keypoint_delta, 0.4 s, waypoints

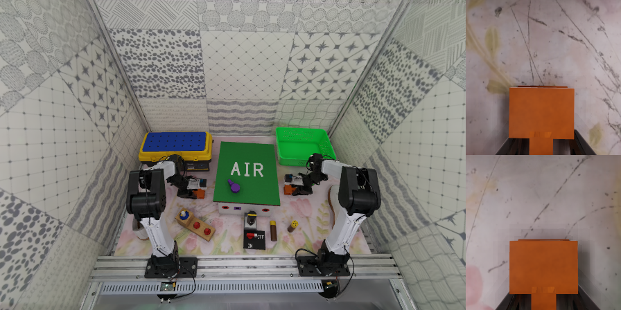R 337 872 480, -44 90 2, 6 0 100, 44. L -177 867 452, 44 90 -1, -5 1 -100, 44. Camera 886, 2 77 63, 100 -2 0

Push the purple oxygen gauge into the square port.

R501497500501501497502499506 L500499501495502495497503504
